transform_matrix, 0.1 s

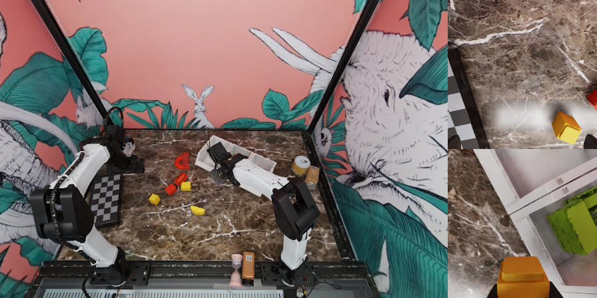R 369 -59 115, 45 12 -89, 52 -84 15, 31. L 358 324 152, 22 1 -98, 3 -100 0, 91. Camera -118 -61 887, 63 -1 -77, 0 -100 1
right matrix: 0.728 0.518 0.449 0.369 0.525 -0.842 0.122 -0.059 0.442 0.147 -0.885 0.115; gripper: 0.031
left matrix: 0.975 0.026 0.222 0.358 0.024 -1.000 0.009 0.324 0.222 -0.003 -0.975 0.152; gripper: 0.091

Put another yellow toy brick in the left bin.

right matrix: 0.596 0.637 0.488 0.418 0.635 -0.747 0.199 -0.038 0.491 0.191 -0.850 0.129; gripper: 0.000
left matrix: 0.975 0.025 0.222 0.358 0.024 -1.000 0.009 0.324 0.222 -0.003 -0.975 0.152
